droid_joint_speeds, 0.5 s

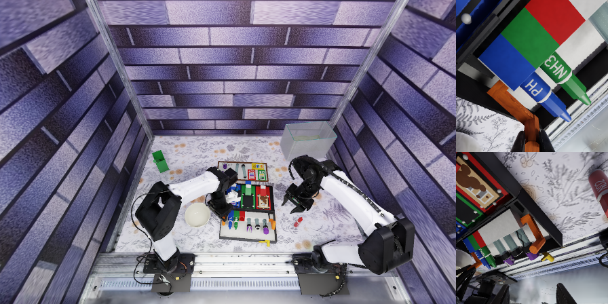R joints 19 76 65 -81 -22 60, 172 -181 161, -15 35 -93, -69 -71 -16, 40. L joints -42 98 68 -69 21 6, 158 86 80, -32 -16 -93, -67 -65 34, 14. Camera -143 68 886, 65 0 -76, 0 -100 0

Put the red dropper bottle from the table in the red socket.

[-0.79, 0.05, -0.09, -0.20, -0.11, -0.21, 0.58, 0.00, 0.00, 0.00, 0.00, 0.00, 0.00, 1.00]
